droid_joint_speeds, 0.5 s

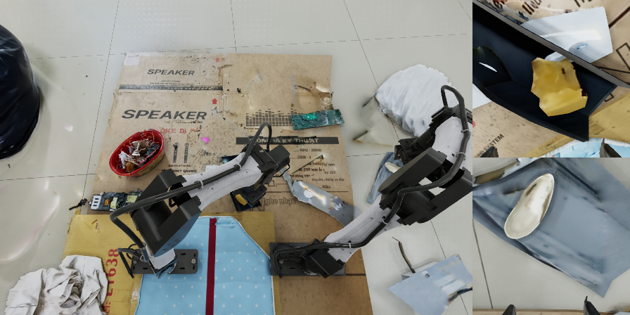R joints -45 126 108 -73 6 40, 289 -536 104, -6 -7 -100, -99 -9 6, 45. L joints -53 108 76 -64 -7 -5, 211 -17 87, 5 16 -99, -73 -66 -14, 69. Camera -1 -2 834, 40 1 -92, 0 -100 -1

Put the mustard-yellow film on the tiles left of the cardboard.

[0.03, -0.09, -0.08, 0.02, -0.01, -0.13, 0.51, 0.00, 0.00, 0.00, 0.00, 0.00, 0.01, 0.25]
